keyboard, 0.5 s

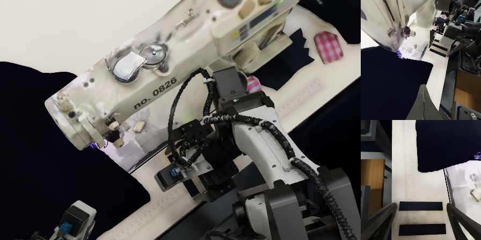R 8 984 156, -54 80 -27, -52 -7 85, 93. L -146 888 55, 40 61 69, 87 -1 -50, 0. Camera 1005, 0 97 25, 100 0 0

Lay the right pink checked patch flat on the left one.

R> d8 r25 w24 i8 e5 j2
